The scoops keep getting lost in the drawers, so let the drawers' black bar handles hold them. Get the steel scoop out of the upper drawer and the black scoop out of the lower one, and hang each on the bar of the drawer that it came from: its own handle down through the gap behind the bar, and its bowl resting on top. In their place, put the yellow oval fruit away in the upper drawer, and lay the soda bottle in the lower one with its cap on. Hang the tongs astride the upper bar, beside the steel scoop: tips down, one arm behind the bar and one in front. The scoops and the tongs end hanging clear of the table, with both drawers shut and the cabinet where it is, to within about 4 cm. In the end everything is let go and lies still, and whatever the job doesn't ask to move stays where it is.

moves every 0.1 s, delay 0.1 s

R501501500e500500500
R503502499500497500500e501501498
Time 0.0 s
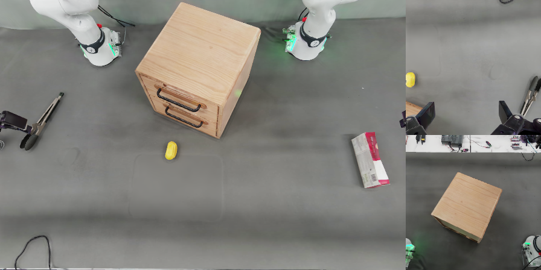C570 R365657310507600502400506504088e359601427

R506505497500493500500e501502496
R510508495500491500500e502503493
R512511493500488500500e503504491
R514512493500485500500e504505490
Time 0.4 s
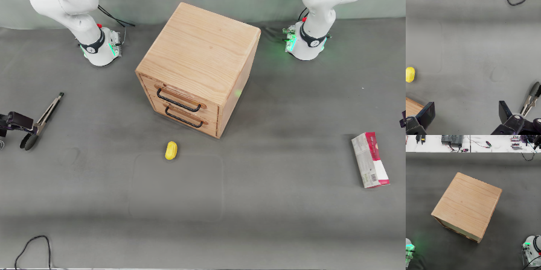C570 R369661309507600503401507490088e359602425

R517514492501483500500e504505488
R520516492501481500500e505507486
R522519491501479499500e506507485
R524520492501477499500e506507486
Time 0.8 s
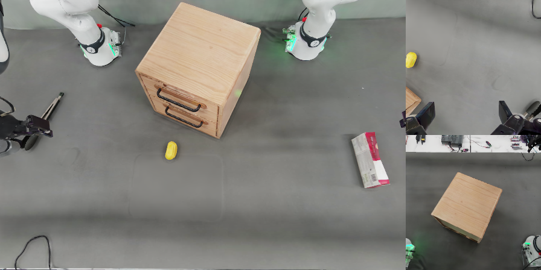C570 R378668306506600507408508462088e362605420

R526521492501475499500e507508486
R528523492501473498500e507509485
R529525493501472498500e508510485
R530527494501471497500e508510485
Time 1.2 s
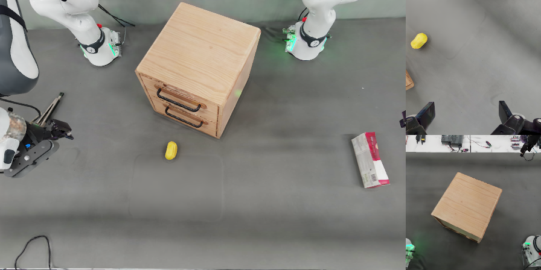C570 R390679303505599511431512428088e365609414

R532527495501471497500e509511485
R533528496501470496500e510512485
R533529497501469496500e510513485
R534530499501469495500e510514485
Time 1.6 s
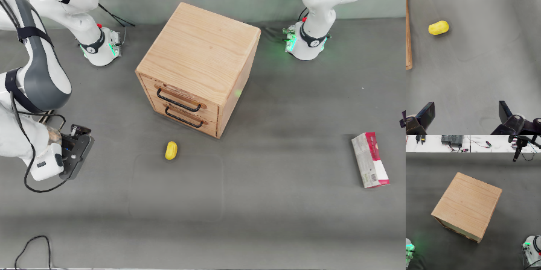C570 R404691302505599515472516405088e369614407

R534530501501469495500e510514485
R534530502501469495500e511515486
R534530503501469494500e511516486
R533531504502470493500e511517486
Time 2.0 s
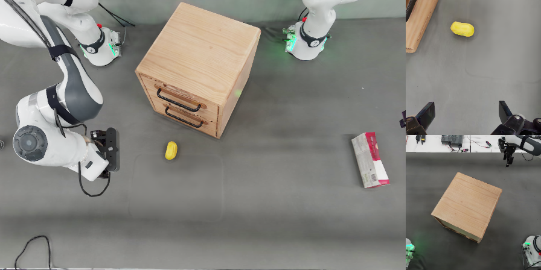C570 R419705304505598520520519404088e374620401

R532530506502471493500e511517487
R532528507501471493500e511516489
R532527508501472493500e511515490
R529527509501473493500e511516490
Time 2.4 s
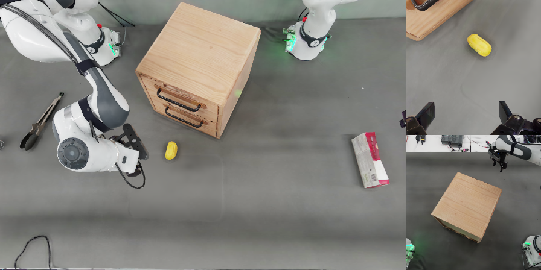C570 R433718308505597525562517423088e378627397

R527526508502475493500e510516491
R526524509501477493500e509515492
R524521509501478493500e509514493
R522520510501480493500e508512495
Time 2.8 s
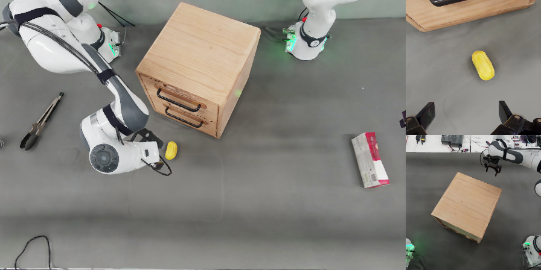C570 R445729313506595529587510451088e383633393

R520519509501482494500e508512495
R519517508501484494500e507512495
R515514507501486495500e505510496
R512511506500488496500e504508497
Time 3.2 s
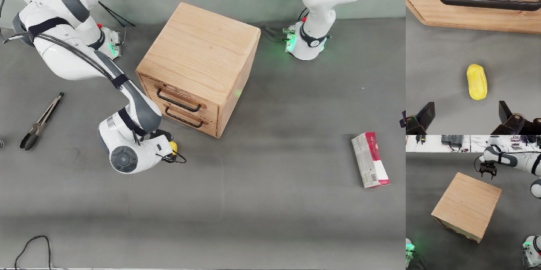C570 R452736317506594533597503474088e385637392

R510508505500491496500e503506498
R508506503500494497500e503504499
R504503501500496498500e502503499
R502501500e501502499
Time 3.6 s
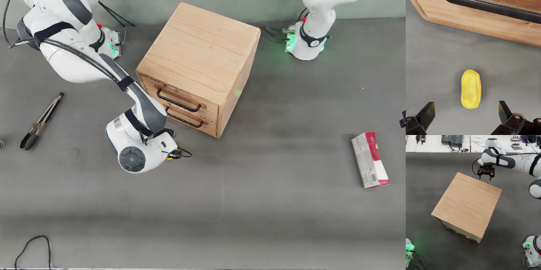C570 R455739319506594534599499484088e387639391

hold
hold
hold
hold
R501511503500502500483
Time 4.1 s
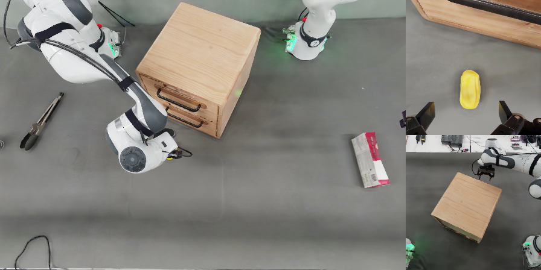C570 R455739319506594534599499485088e387639391

R502523507500503500483
R503531510500502500485
R503529510500501500495
R503524509
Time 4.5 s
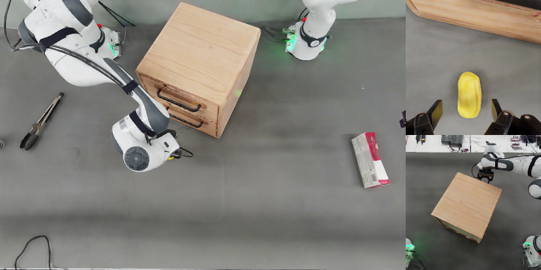C570 R456750322507594534598499482071e387640390

R502524508
R501519506
R501513504
R500504501
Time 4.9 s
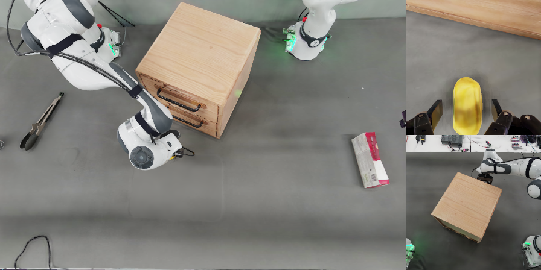C570 R457758325507594534598499482071e387642390

hold
R499500499500500500460
R500500499500500500460
R500500500500500500460
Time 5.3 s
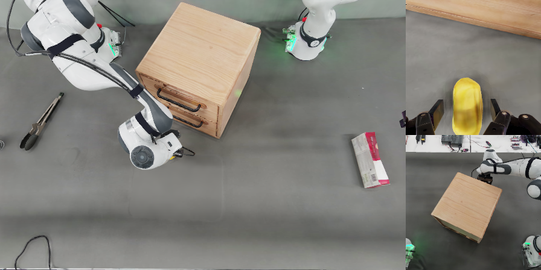C570 R457758325507594534598499482059e387642390

R500500500500500500460
R500500500500500500460
R500500500500500500460
R500477500500501500461
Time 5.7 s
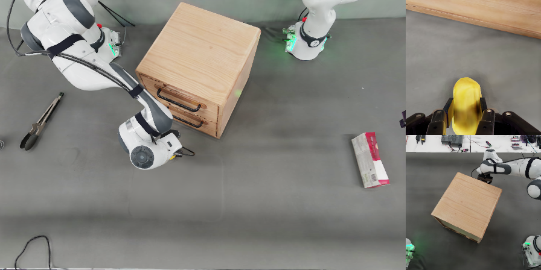C570 R457758325507594534598499482040e387640391

R500455500500502500461
R499461502500501500461
R499488503
R500512502
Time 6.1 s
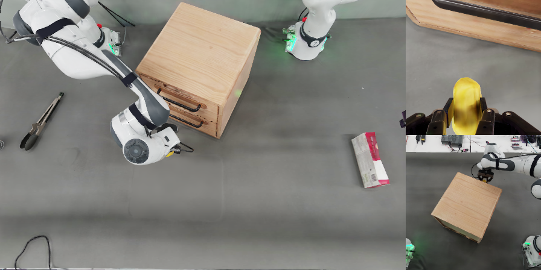C570 R457745325507594533598499481040e386635393

R501506499
R500495499
R499496500
hold
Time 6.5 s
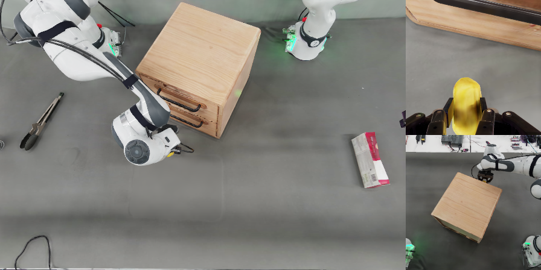C570 R457746325508594533598499481040e386636393

R500503500
hold
hold
hold
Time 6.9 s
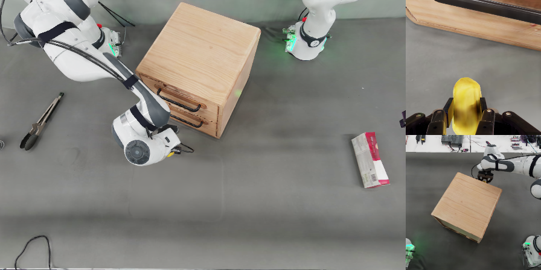C570 R457747325508594533598499481040e385635393

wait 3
R491499504501508500490
R482499509501516500490
R475499512500519499490
R477500513500519500490
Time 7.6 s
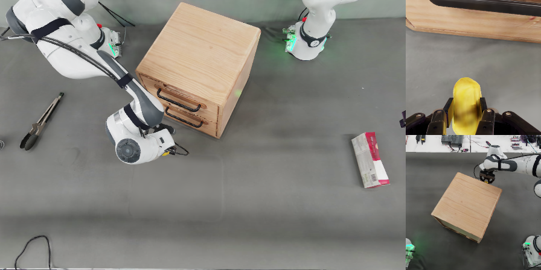C570 R450746327514594532592499462040e382630396

R481501514500518500490
R480501512500518500490
R478500512500518499490
R478499512500518499490
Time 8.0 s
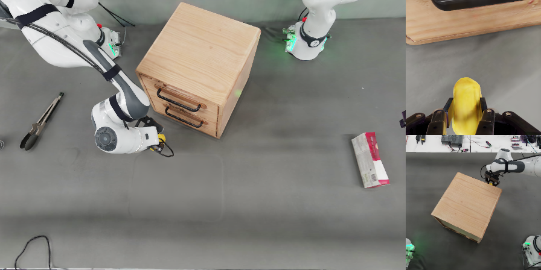C570 R441746332522594527579500438040e376620402

R479500512500518500490
R479500512499518500490
R480500511500518499490
R479500511500518499490
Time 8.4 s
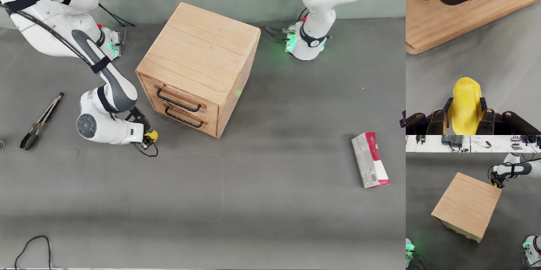C570 R432746337528594520559500419040e372613409

R479500510500518500490
R479500511499519500490
R479499512500518500490
R478499512500518500490
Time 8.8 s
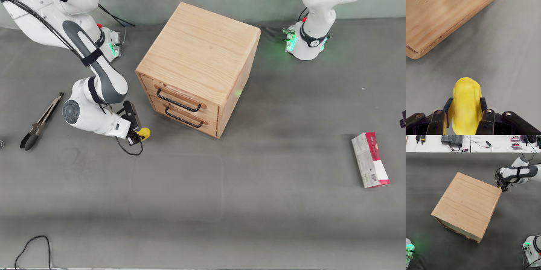C570 R423746341533594512534500406040e368607417

R479499510500518499490
R479500511499518499490
R479500511500518500490
R480499511500518500490
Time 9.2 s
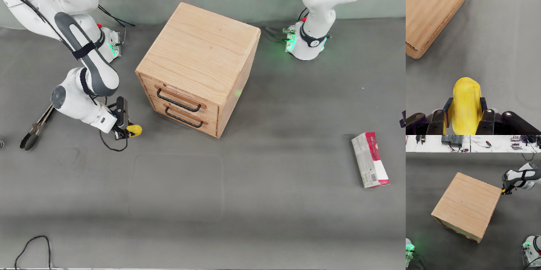C570 R413746345535594503507500400040e366603424

R480499510500518500490
R478500511500519500490
R478500511500519500490
R479499511499518499490
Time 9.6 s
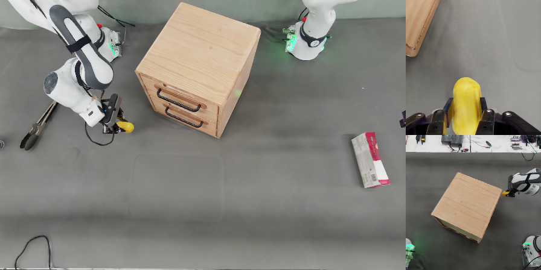C570 R404746350534594493479501402040e365600431

R479500510500518499490
R479501510500518500490
R486515507500512500490
R494529505500506500490
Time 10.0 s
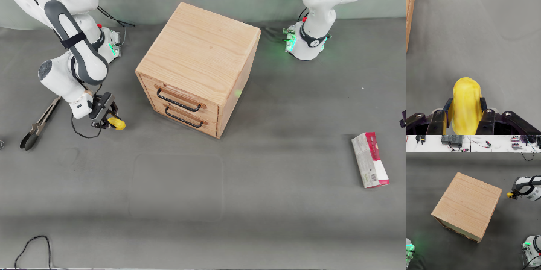C570 R396748354531594485456501410040e365600433

R498529500500503500490
R500518496
R502507497
R502504499
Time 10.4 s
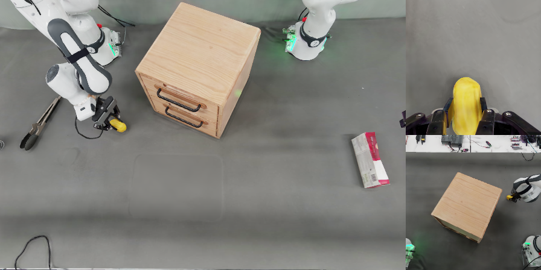C570 R395757355531594485454501411040e366602426

R500504498
R501500497500500499522
R500501498500500499522
R500501499500500500522
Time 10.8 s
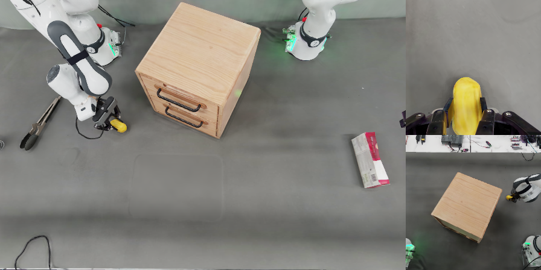C570 R395758354531594485454501411047e366603425

R501500499500501500515
R495478501500500500533
R487457504500500500527
R485442502500500499525
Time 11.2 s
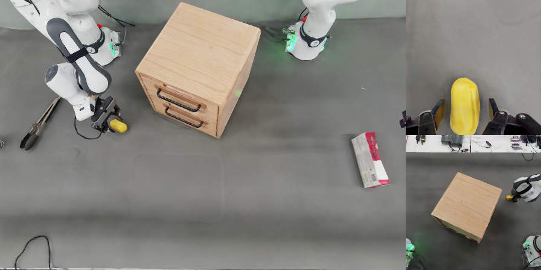C570 R393750353531594484453500411073e365601432

R488446497501500500516
R493474494501500500508
R496495499
R499506503
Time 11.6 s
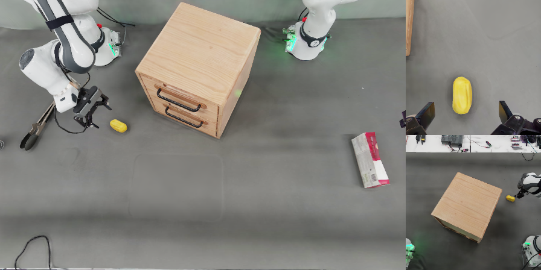C570 R390736353532594484454501411089e361596449

hold
hold
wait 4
R505497498501500499500e500500499
R518490491502500497500e501501496
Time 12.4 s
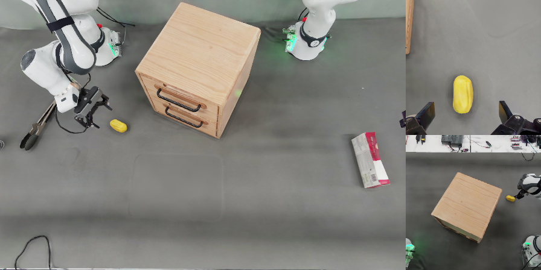C570 R390736353532593484454501411089e362596448

R536480481504500494500e502501492
R551471475506500492500e503502487
R562464473508500491500e504503483
R568456476510499491500e505503482
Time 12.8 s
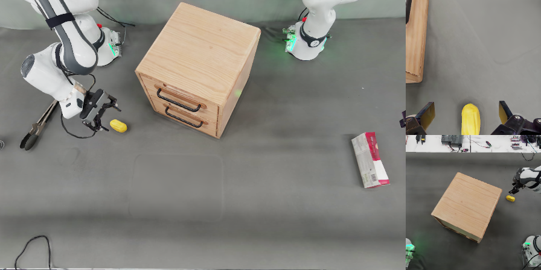C570 R410724344543590491454513412089e363597445

R571449481512498492500e506504481
R569446487512498493500e507505481
R566445494513498496500e509505481
R559447501513498498500e510505482
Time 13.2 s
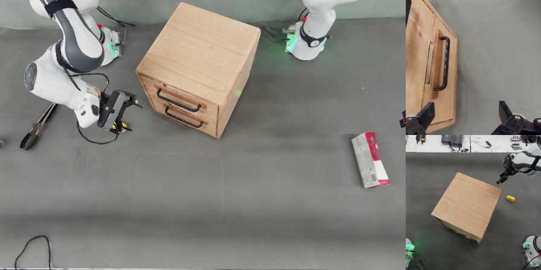C570 R441700340552585508460533415089e366598438

R549450504512497500500e510506483
R539456507510498502500e510505486
R529465508508498503500e509505488
R520475507506499503500e507504491
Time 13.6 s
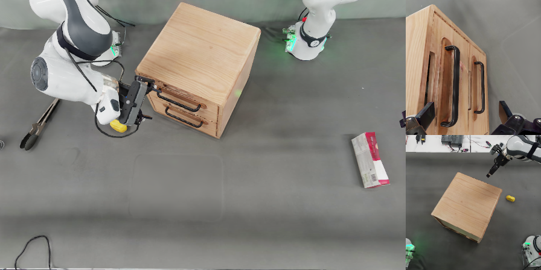C570 R459681344551583522462545419089e369600433

R509487502504500502500e505503493
R502497498e503502496
R500502498
R499502499
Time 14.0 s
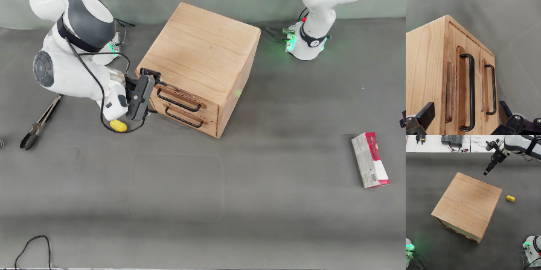C570 R462677345550583525462547420089e371601432

R499501499
R499501499
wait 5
R505508501500500500460
R509517504500500500460
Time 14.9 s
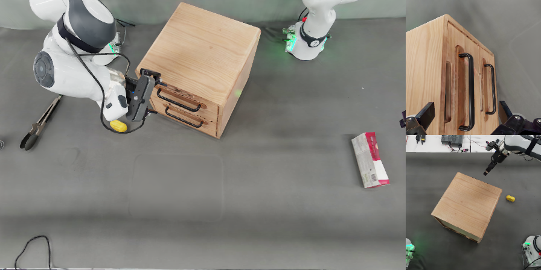C570 R462678345550583525462547421086e371601431

R512522505500500500460
R512520505499500499460
R511517504499500499460
R511519505500500500469
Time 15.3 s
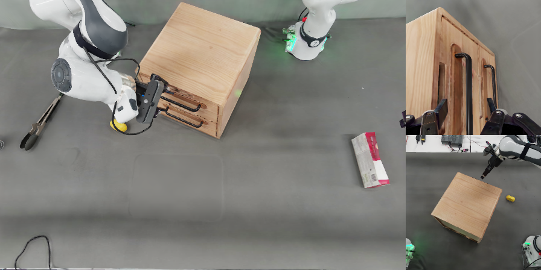C570 R467687347550583525462547420049e373602430

R511519505500500500478
R511518504500501499487
R508513504
R507510504
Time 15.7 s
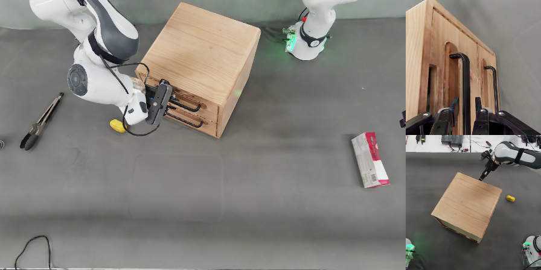C570 R471694349550583525461547421027e375603428

R504504502500500500474
R502501501500500500474
R500500500500500500477
R500500500500500500486
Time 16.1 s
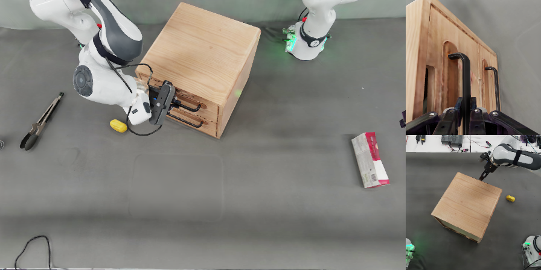C570 R472695349550583525461547421013e375603427

R493500486500500500488
R487500473500500500488
R485500468500500500488
R485500469
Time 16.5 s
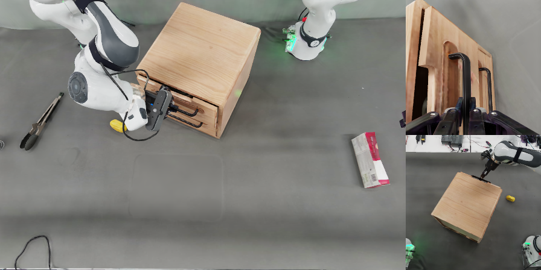C570 R467695340550583525461547421013e375605424

R487500473
R487500474
R486500471
R485500470
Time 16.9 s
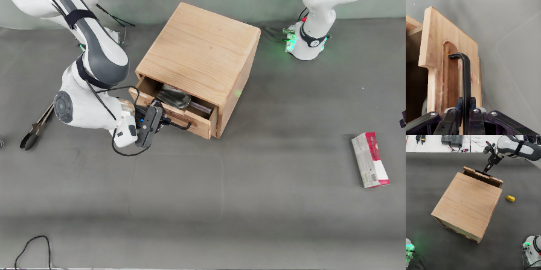C570 R462695330550583525461547421013e376609417

R487500473
R486501472
R486501471
R487501472
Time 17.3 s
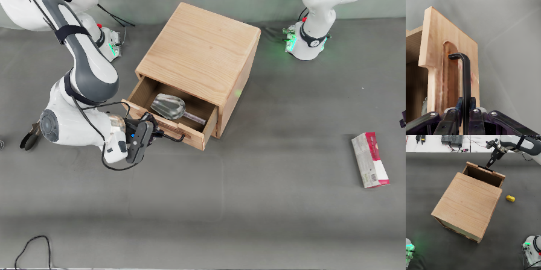C570 R457695318550583525461547421013e376614409

R486501471
R486501471
R487501473
R486501471
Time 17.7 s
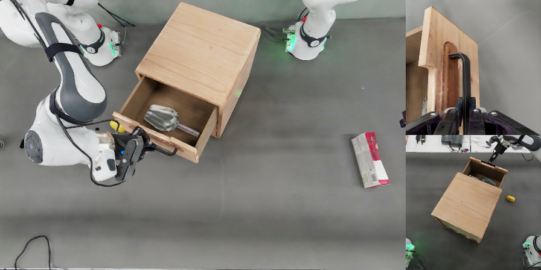C570 R451695306550583525461547421013e376621401

R486501471
R487501472
R493501485
R499501497
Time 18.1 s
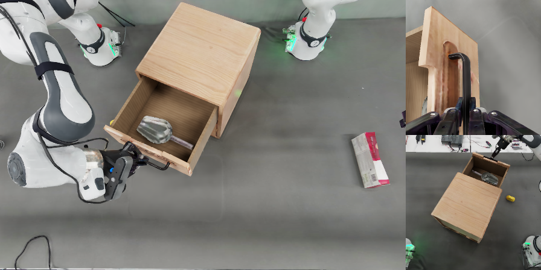C570 R446695296550583525461547421013e376629394

R502501503500500500514
R502501503500500500514
R492481500498500500517
R481459497497500501515
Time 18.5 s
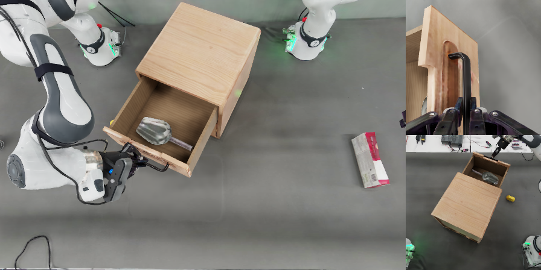C570 R446694296550583524461546420023e375627396

R486458510493501502507
R501475524490501503500
R513495534488502505500
R509495534488502505500
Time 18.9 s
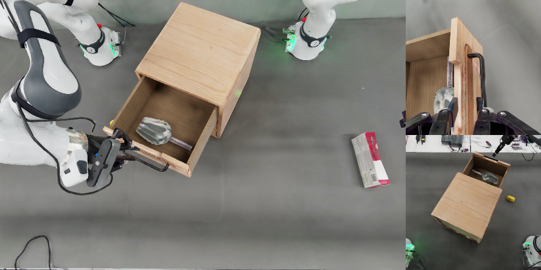C570 R445680304546588512458533416030e373615408

R501498533489502503500
R501505534489502503500
R504510534489502504500
R505508534489502504500
